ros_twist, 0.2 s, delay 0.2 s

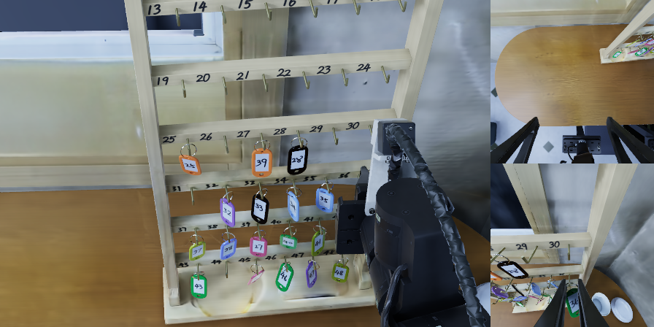R 467 -141 330, 95 1 -30, 2 -100 2, 17. L 272 278 321, 48 1 -88, 1 -100 -1, 93. Camera -4 4 949, 62 -1 -78, 0 -100 1

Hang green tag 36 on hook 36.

right_twist: {linear: {x: -0.001, y: -0.001, z: 0.003}, angular: {x: 0.01, y: 0.00, z: 0.02}}
right_gripper: {position: 0.013}
left_twist: {linear: {x: 0.000, y: 0.000, z: 0.000}, angular: {x: 0.00, y: 0.00, z: 0.00}}
left_gripper: {position: 0.093}
